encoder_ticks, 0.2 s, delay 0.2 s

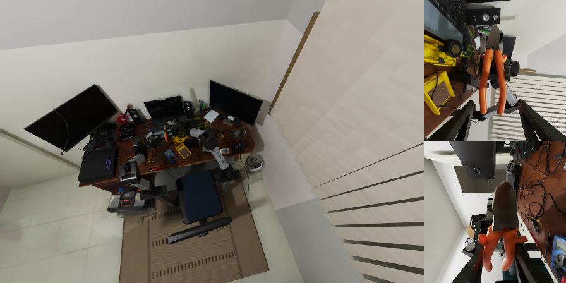R joints 32 136 100 33 -68 89, 404 133 205, -19 98 -2, -2 -2 -100, 47. L joints 1 86 37 39 64 -86, 356 166 216, 45 -89 -7, 9 -3 100, 71. Camera -348 -103 1239, 50 -10 -86, -21 -98 -1
2413,3590,3183,2426,1269,3058,47,2062,3022,2470,2496,2780,1073,71

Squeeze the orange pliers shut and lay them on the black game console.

2413,3590,3183,2426,1269,3056,2,2029,3055,2496,2490,2746,1094,73
